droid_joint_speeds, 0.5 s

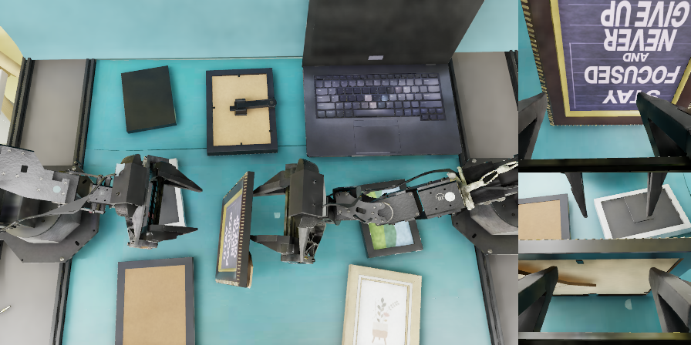R joints 11 2 29 78 -13 -70, -43 40 202, 7 88 -47, 100 -9 -1, 65. L joints -2 -29 69 14 -10 -12, -22 148 159, -7 -87 -49, -100 8 0, 65. Camera -161 32 830, 29 0 -96, -2 -100 0

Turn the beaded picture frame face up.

[0.00, 0.00, 0.00, 0.00, 0.00, 0.00, 0.00, 0.02, 0.47, 0.05, -0.13, -0.32, 0.16, 0.00]
